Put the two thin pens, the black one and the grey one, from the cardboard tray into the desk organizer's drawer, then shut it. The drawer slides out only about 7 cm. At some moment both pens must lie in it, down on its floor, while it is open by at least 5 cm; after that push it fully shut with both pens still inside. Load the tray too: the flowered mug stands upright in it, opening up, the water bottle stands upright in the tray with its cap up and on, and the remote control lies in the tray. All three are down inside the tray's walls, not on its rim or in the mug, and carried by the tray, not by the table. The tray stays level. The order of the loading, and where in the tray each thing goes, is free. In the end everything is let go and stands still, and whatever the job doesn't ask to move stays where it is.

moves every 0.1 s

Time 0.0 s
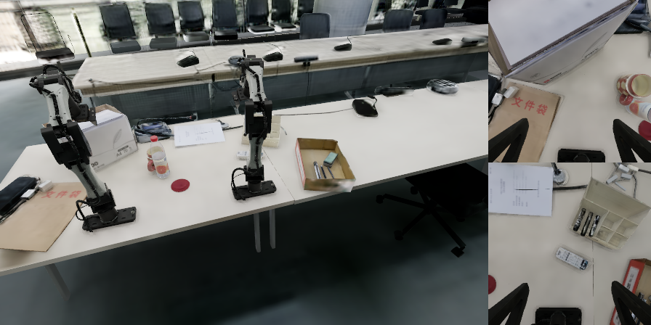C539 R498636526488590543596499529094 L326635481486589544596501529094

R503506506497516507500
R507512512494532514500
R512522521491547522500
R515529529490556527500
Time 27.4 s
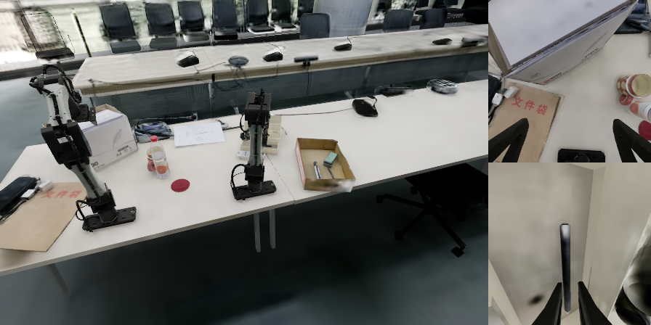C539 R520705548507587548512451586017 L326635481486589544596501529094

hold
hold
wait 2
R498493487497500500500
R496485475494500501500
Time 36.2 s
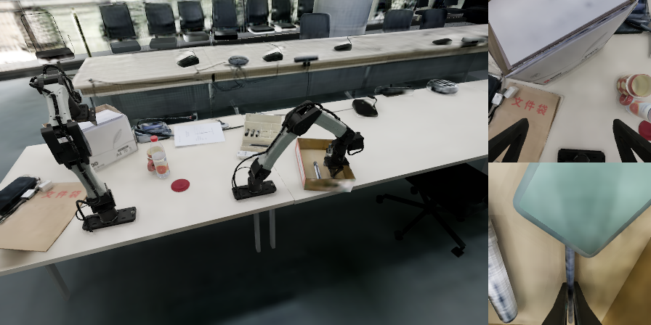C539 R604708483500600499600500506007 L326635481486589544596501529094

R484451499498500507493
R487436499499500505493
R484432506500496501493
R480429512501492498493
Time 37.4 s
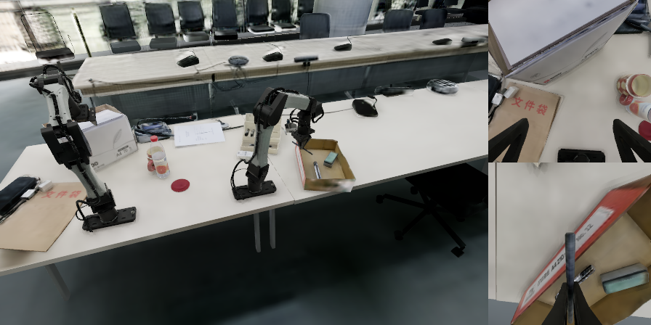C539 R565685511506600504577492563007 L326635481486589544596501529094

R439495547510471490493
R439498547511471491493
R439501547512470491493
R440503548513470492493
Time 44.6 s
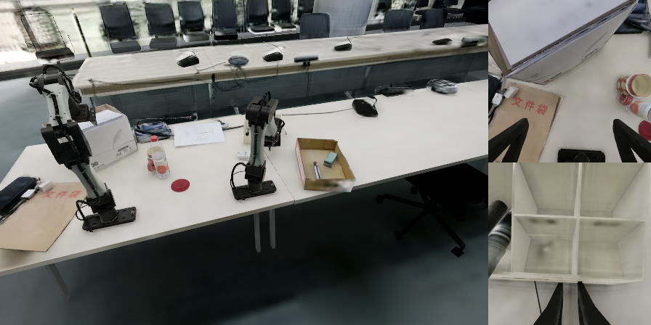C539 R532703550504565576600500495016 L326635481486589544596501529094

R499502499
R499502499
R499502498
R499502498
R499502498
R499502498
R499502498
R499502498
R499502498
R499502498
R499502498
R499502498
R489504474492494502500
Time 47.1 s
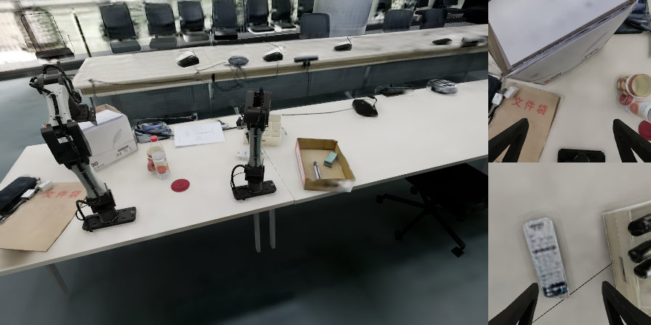C539 R507690530481597514533493594072 L326635481486589544596501529094

R484502476489480493500
R491500479490488496500
R495499480491493498500
R498498481491496500500
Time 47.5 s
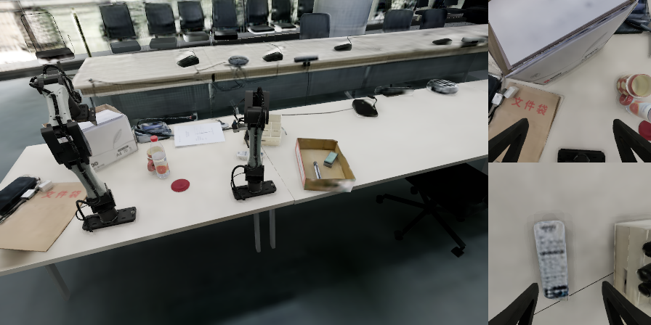C539 R504691529484598511522493597072 L326635481486589544596501529094

R498497482491497500500
R498497482491497501500
R498497482491498501500
R498499482492498501500
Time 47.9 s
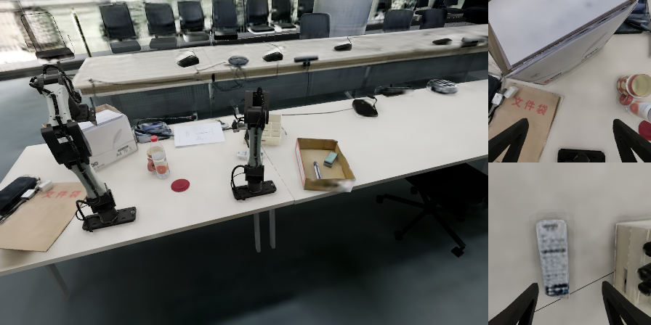C539 R504690529485598509521494598072 L326635481486589544596501529094

R498500483493499501500
R498500487494499501500
R498500490496500501500
R498500494
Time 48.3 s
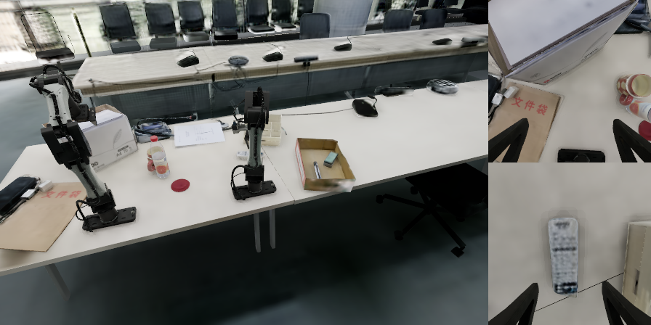C539 R504690525484599504520500598072 L326635481486589544596501529094

R499500498
hold
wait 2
R498504501501500500500
R496509502503500500500
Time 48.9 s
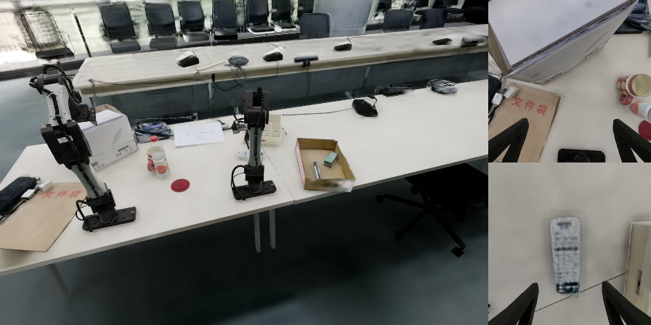C539 R504690525484599503519500598072 L326635481486589544596501529094

R496516502503500500500
R497522503504500500500
R499525506505501500500
R499527509505501500500
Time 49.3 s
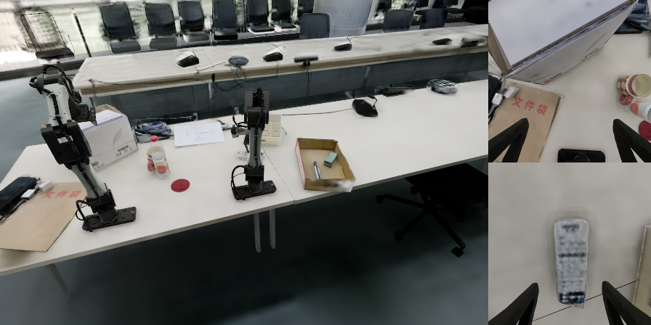C539 R503696523484599502518501598072 L326635481486589544596501529094

R499530510505501500500
R499532509504501500500
R499529505502501500500
R499525502501501500500
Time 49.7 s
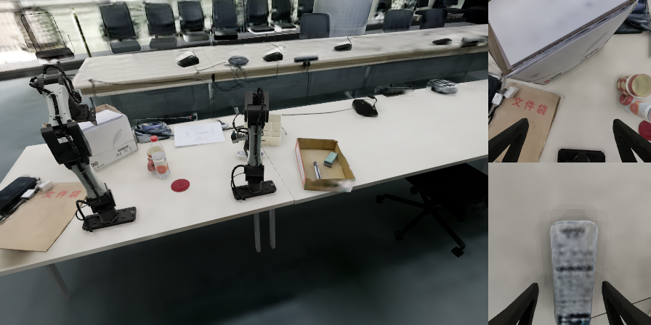C539 R503704522484599501518502598072 L326635481486589544596501529094

R499517503
R500511503
R500507505
R500507504
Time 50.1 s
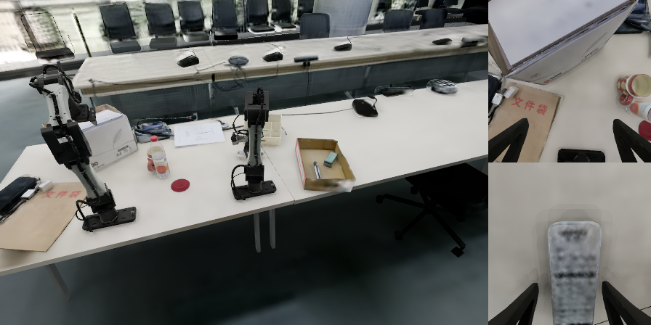C539 R503706522484599501518502598072 L326635481486589544596501529094

R500506503
R500507502
R500505502
R500504502
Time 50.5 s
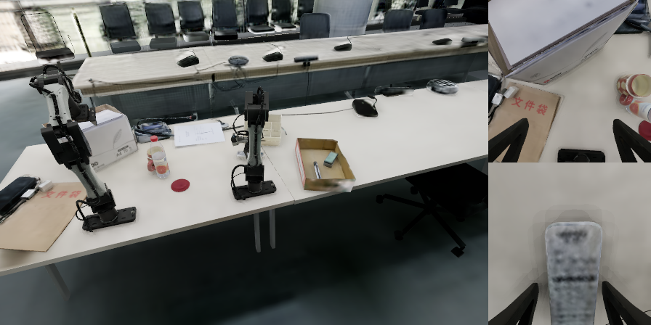C539 R503707523484599502518501598072 L326635481486589544596501529094

R500501502
hold
hold
hold
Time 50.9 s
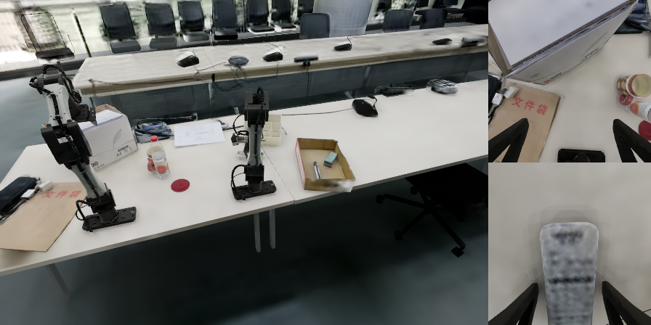C539 R503708523484599503519500598072 L326635481486589544596501529094

hold
R499500499500500500462
R500500499500500500462
R500500499500500500480
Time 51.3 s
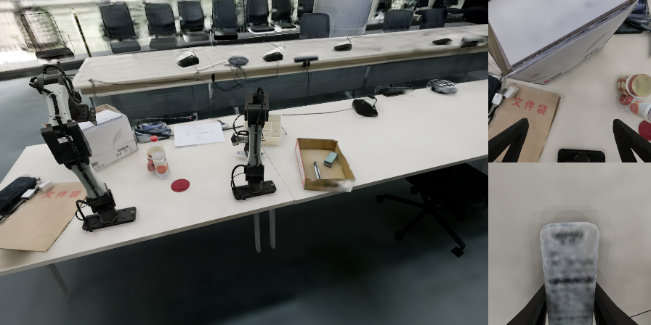C539 R503708523484599503519500598047 L326635481486589544596501529094

R500500500500500500488
R500500500500500500488
R500500500500500500488
R500485492496500501490
R500469484493501501490
R515455480491509501490
R530443482493518502490
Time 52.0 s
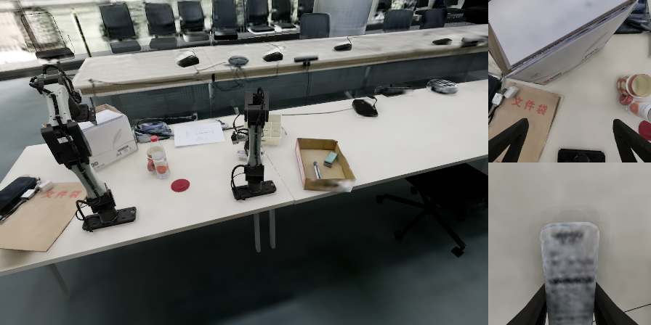C539 R504702521484599499523505597047 L326635481486589544596501529094

R549443482494528502490
R559449477493534503490
R561455472492536505490
R560457470492537506490
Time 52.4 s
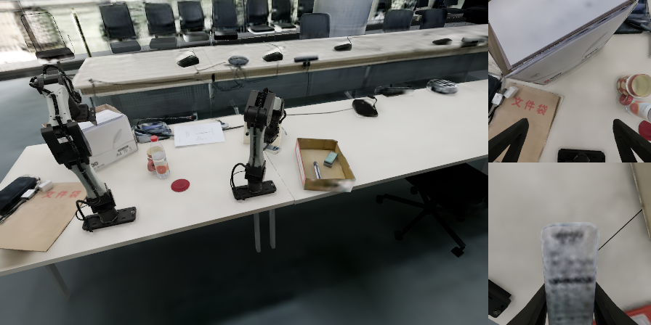C539 R526689517483598502557509581047 L326635481486589544596501529094

R558459469493537507490
R557463468493537508490
R556471463493537510490
R555476460494537511490
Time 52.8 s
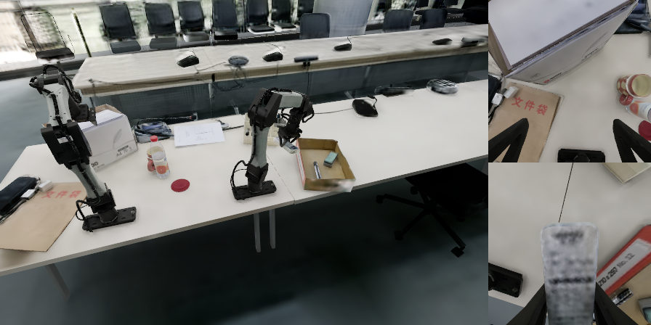C539 R549680508481598507586513550047 L326635481486589544596501529094

R553480457495537512490
R552482456497536511490
R550487459499534510490
R549492462500531508490
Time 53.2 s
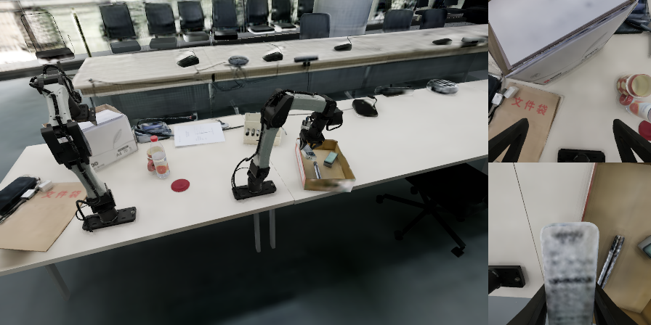C539 R570677494479597514597519511047 L326635481486589544596501529094

R535504473501522506490
R524514483501515505490
R506517492501508505490
R499517498501503504490
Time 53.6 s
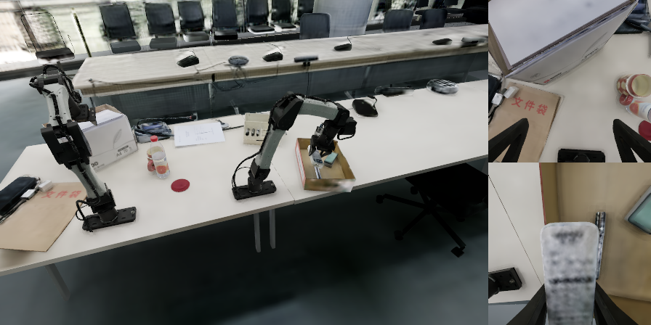C539 R578682488477596516597524496047 L326635481486589544596501529094

R496511499501502503490
R498505500
hold
hold
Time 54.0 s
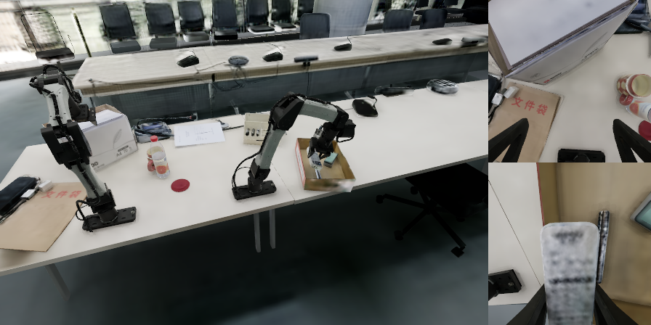C539 R577684488477596517597524495047 L326635481486589544596501529094

hold
hold
hold
hold
